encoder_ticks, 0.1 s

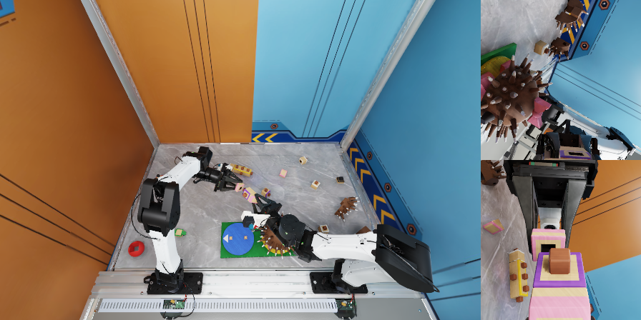R joints 63 78 26 49 30 -63, 247 0 212, 83 55 -6, 28 -33 90, 31. L joints -12 111 85 -61 73 -28, 323 67 198, -19 -94 -30, 34 -34 87, 31. Camera -124 56 884, 65 0 -76, 0 -100 -1
2765,2932,2338,2606,2385,1336,31,1907,3311,3014,1359,2875,1730,31

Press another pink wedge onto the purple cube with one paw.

2767,2933,2333,2610,2388,1346,0,1903,3291,3019,1368,2872,1735,0
